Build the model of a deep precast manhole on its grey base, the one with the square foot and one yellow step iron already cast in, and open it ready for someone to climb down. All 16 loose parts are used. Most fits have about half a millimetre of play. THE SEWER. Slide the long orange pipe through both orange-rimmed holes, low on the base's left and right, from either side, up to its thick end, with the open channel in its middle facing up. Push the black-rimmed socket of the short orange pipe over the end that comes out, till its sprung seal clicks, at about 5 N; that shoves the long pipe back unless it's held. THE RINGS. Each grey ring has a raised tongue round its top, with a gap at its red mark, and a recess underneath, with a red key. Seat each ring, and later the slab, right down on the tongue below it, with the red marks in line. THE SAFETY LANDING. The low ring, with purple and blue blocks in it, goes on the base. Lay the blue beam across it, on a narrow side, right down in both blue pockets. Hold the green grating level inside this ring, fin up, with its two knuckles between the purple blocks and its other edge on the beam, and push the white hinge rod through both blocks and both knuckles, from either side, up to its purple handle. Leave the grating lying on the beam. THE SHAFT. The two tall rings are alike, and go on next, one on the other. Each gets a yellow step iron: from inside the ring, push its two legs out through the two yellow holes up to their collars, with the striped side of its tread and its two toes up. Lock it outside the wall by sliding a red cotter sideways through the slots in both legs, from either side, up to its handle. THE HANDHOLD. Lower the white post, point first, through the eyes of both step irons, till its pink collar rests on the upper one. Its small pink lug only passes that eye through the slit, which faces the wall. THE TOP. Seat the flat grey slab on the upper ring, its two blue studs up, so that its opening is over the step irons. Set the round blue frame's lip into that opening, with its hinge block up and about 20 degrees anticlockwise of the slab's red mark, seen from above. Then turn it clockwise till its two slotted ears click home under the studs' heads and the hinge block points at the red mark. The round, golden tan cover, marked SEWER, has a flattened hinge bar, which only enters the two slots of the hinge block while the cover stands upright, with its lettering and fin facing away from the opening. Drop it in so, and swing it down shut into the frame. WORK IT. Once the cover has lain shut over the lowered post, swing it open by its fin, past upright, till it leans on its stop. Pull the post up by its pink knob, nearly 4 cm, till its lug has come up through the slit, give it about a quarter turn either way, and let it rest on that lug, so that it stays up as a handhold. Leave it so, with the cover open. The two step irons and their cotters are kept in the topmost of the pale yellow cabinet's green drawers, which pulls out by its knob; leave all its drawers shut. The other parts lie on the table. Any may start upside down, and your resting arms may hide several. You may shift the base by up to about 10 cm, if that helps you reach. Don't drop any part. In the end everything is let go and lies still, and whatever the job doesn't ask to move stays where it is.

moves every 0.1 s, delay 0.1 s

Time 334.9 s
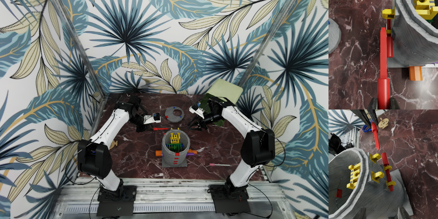C552 R543670354413548485512549586035 L491676353558581502504500400013

L499497493
L499497493
L499497493
L499497493
L499497494
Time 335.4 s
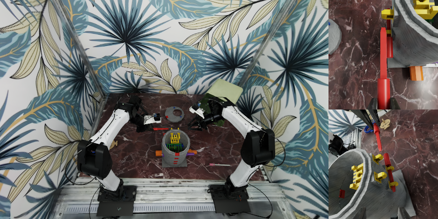C552 R543670353413547485512550586035 L491676352558581503503501400013

L499498496
hold
hold
hold
hold
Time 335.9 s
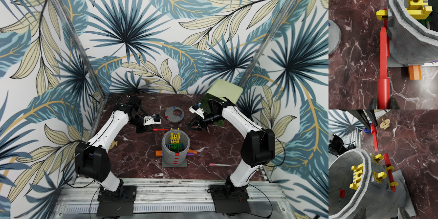C552 R543670353413547485512550586035 L491675351558582504503503400013

hold
L502500499501500501490
L504499498502501501490
L506499498
L507498500
L506498501
L504498502
L502498502
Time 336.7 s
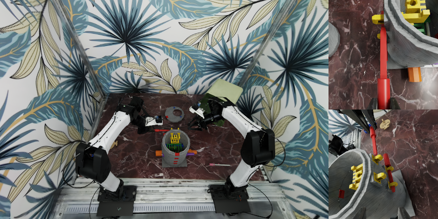C552 R543670353413547485512550586035 L493675350557582504501504400013

L502498502
L502498502
L502497502
L502498501
L501498501
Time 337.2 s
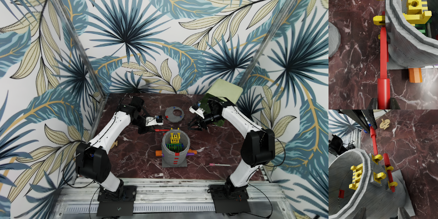C552 R543670353413547485512550586035 L493675350557582505501505400013

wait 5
L501498500501500500490
L502498500502500500490
L502498500
hold
hold
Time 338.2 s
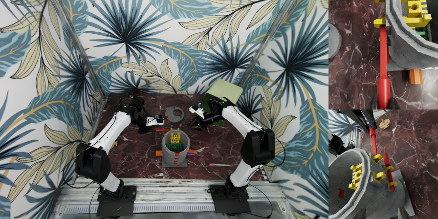C552 R543670353413547485512550586035 L494674350557582505501505400013

hold
hold
L499502500
L499502500
L499503499
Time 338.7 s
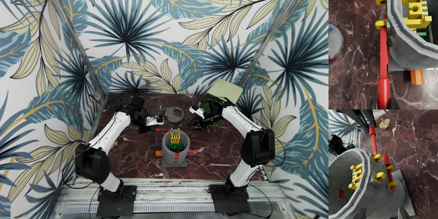C552 R543670353413547485512550586035 L494674351557582507502507400013

L499503499
L499502499
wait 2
L502501499
L504501499
L506501500
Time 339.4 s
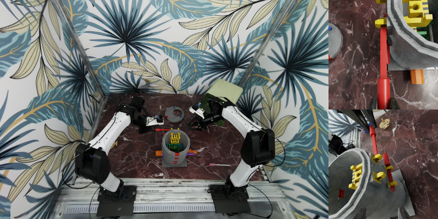C552 R543670353413547485512550586035 L494674351557582506502507400013

L506500501
L507500501
L509500501
L509501501
L509501501
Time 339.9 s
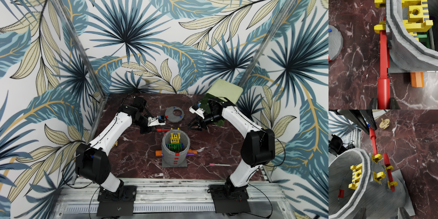C552 R543670353413547485512550586035 L496674351556582507502507400013

L510501501
L510500501
L511501501
L512501501
L511501501
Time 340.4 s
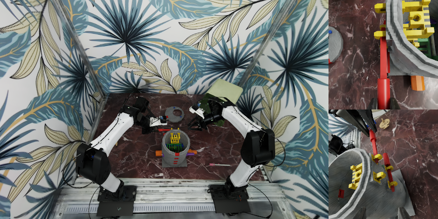C552 R543670353413547485512550586035 L499674350556583508503508400013

L512501502
L513501502
L513501502
L514501502
L514500502
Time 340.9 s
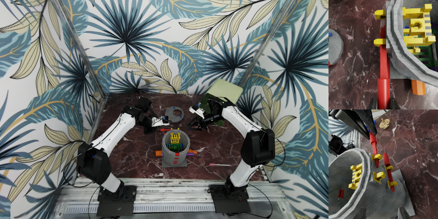C552 R543670353413547485512550586035 L501674350556583509503508400013

L513500502
L513501502
L514501502
L513500502
L514500502
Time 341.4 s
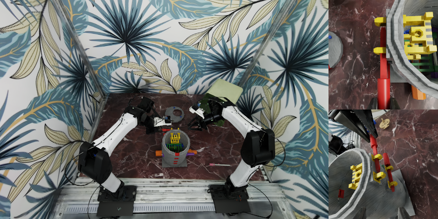C552 R543670353413547485512550586035 L504674351556583508503508400013

L514500502
L514500502
L515500502
L516500502
L516500502499502498490
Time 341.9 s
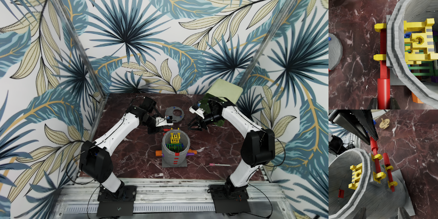C552 R543670353413547485512550586035 L506674351555583508504508400013

L500500500500500500490
L500500500
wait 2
L500501501499501499490
L500501502499502498490
L500502502498503497490
L502502502497504497490
L505502501497504497490
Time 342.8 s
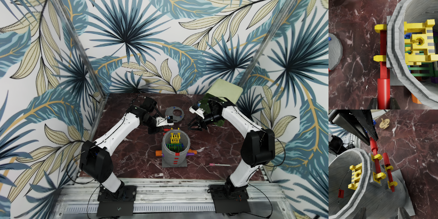C552 R543670353413547485512550586035 L506674351555583508503508400013

L509502501497504497490
L512501500498504497490
L513501501498503497490
L516501501498503497490
L517501502498503497490
L516501502498503497490
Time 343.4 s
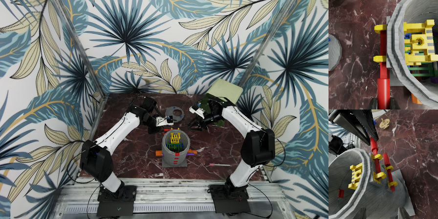C552 R543670353413547485512550586035 L507674351555583507503507400013

L500500500500500500490
L500500500
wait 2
L500501501499501499490
L500502502499502498490
L500502502498502497490
L501503502497504496490
L505503501497504496490
L509503500498504496490
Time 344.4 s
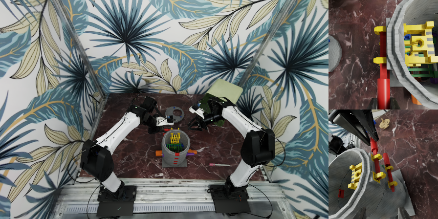C552 R543670353413547485512550586035 L507674351556583507502507400013

L511502500498503497490
L512502501498503497490
L515502501498503497490
L514502501498503497490
L513501501498502497490
L511501501498502497490
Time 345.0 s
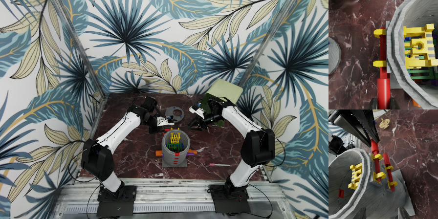C552 R543670353413547485512550586035 L508675351557582506501507400013

L509501501497502498490
L509501501498502498490
L509501501498502498490
L506501500498502498490
L504500500
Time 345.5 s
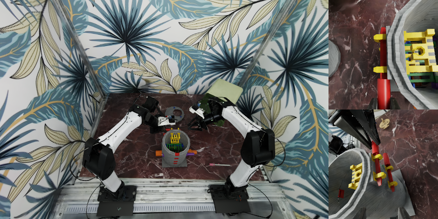C552 R543670353413547485512550586035 L510675351557582505500506400013

L504500500
L500500500500500500490
hold
L499500500
hold
L499499500500500500514
L499500500500500500510
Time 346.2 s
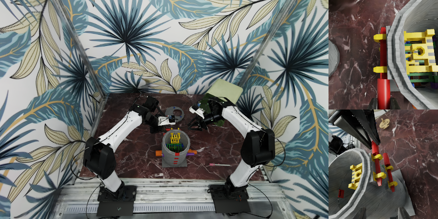C552 R543670353413547485512550586035 L510675351557582504500505400013

L499500500500500500507
L498500501
L497500502
L497500502
L497500502
L497500502
L498500501
L498500501
L498500501
L498500501
hold
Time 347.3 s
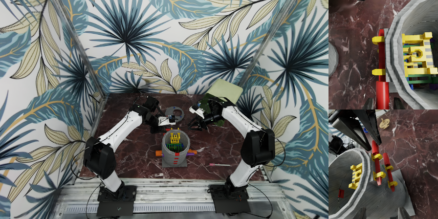C552 R543670353413547485512550586035 L510675351558582503500504400022

hold
hold
hold
R500494503500502494465 L497496500
R501488506499505489465 L495493500
